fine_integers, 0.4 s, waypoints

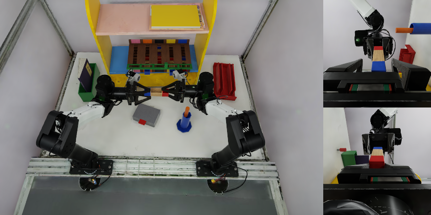R 288 -40 256, 0 100 -1, 2 1 100, 24. L 267 33 260, 0 -100 0, 0 0 -100, 55. Camera -198 -24 969, 49 -1 -87, 1 -100 1
28844,-3995,25623,-289,-22207,-21999,2435,26696,3289,26013,-7,-22212,22190,5547

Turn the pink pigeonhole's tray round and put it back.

28744,-3991,26027,-43,-22241,-22193,1876,26889,3142,25991,122,-22207,22214,5646
